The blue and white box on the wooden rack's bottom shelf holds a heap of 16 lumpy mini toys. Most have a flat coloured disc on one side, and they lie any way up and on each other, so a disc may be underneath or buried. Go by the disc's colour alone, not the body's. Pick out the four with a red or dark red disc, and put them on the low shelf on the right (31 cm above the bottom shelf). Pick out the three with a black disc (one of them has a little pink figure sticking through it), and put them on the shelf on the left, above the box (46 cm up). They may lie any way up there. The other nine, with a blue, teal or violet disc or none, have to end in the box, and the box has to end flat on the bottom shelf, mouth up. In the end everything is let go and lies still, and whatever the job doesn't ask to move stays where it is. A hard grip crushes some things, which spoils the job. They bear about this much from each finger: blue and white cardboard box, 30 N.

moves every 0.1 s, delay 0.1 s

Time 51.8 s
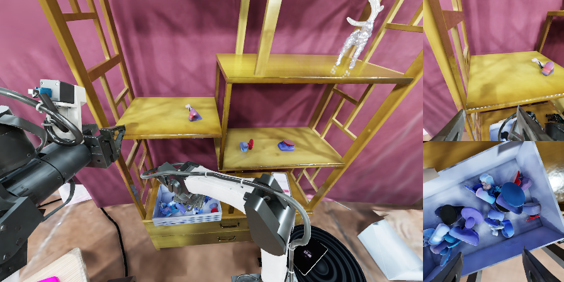C540 R487655340512592537595500470065 L446554322510514599600500490057

R515490524518537503500
R514491524517534504500
R514501521513524502500
R515510519509515500500
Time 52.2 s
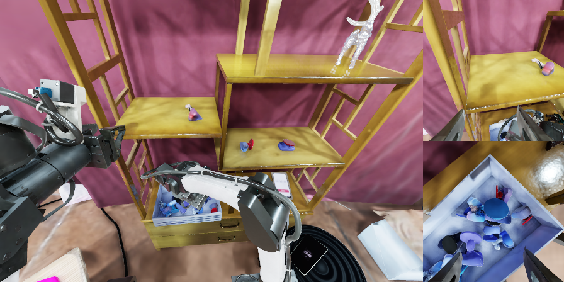C540 R491654344523587543581508441067 L446554322510514599600500490057

R513510514505509498500
R513509508502506496500
R509505506502504497500
R508503506502504497500
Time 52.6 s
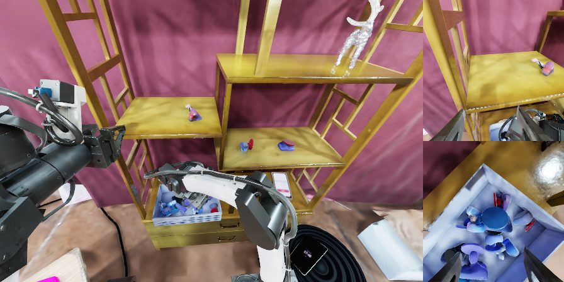C540 R493656347525586545576511436067 L446554322510514599600500490057

R508503506502504497500
R508502506502504497500
R506502505502503498500
R504501503
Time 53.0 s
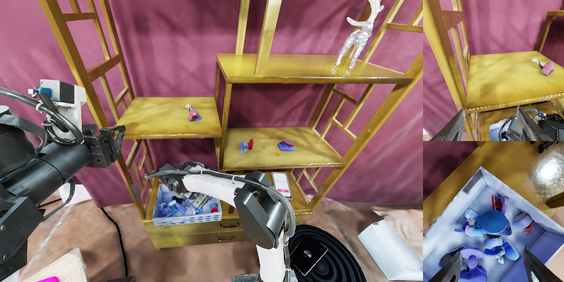C540 R494656348527585545575511434067 L446554322510514599600500490057

R502500502
hold
hold
hold
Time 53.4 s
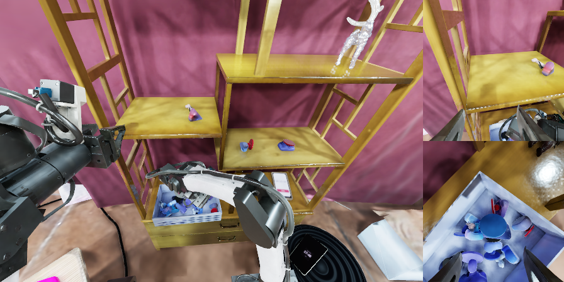C540 R495656348529584546574511434067 L446554322510514599600500490057

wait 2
R503507502497494497500
R506515504494488494500
R510525509493487493500
R511532512493487493500
R509530510494490494500
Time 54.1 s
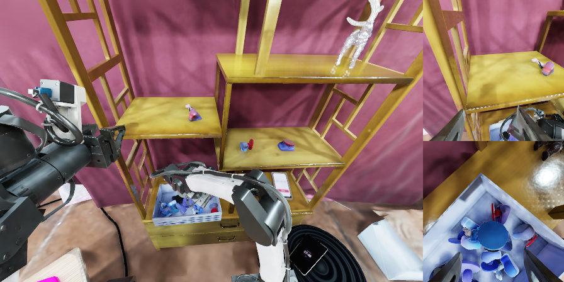C540 R497661352529584547578508438067 L446554322510514599600500490057

R507525506495492496500
R503517504496494498500
R502512503497496499500
R501508501497497499500
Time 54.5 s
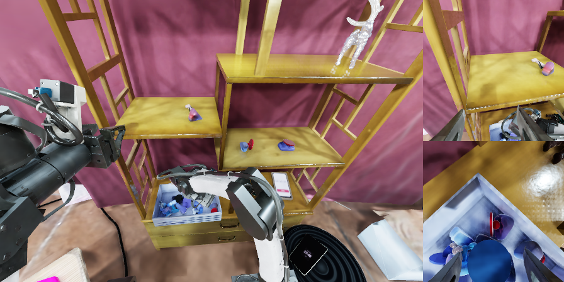C540 R500669355530584546581503441067 L446554322510514599600500490057

R500504500498497499500
R499503499498497500495
R499502499499497500495
R499502499499497500494
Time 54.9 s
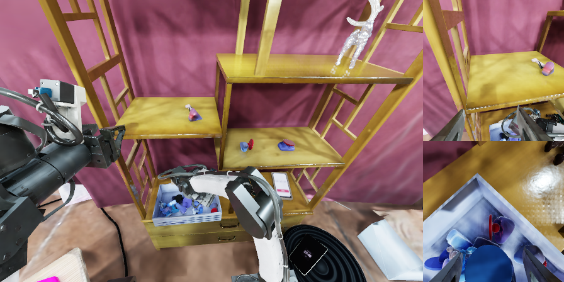C540 R501670356531584546581502442064 L446554322510514599600500490057

R498501499499498500494
R498500499499498500494
R498500499499498500494
R498500499499498500494
